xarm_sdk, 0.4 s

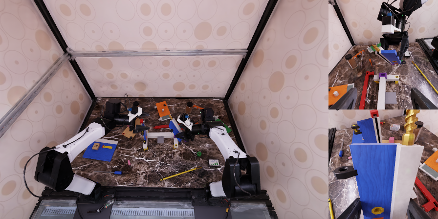R 303 -140 188, 22 83 -52, 95 -31 -9, 63. L 314 37 268, 11 -96 -25, -99 -8 -12, 79. Camera -121 -72 885, 64 2 -77, 2 -100 -1
right.set_servo_cartesian([302.9, -140.3, 188.1, -170.1, -58.1, 63.4])
right.set_gripper_position(570)
left.set_servo_cartesian([313.8, 37.2, 268.0, -155.0, -74.1, -109.6])
left.set_gripper_position(716)

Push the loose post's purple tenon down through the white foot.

right.set_servo_cartesian([315.4, -82.2, 216.8, -183.0, -70.1, 88.0])
right.set_gripper_position(197)
left.set_servo_cartesian([313.8, 37.2, 268.1, -155.4, -74.0, -109.2])
left.set_gripper_position(722)
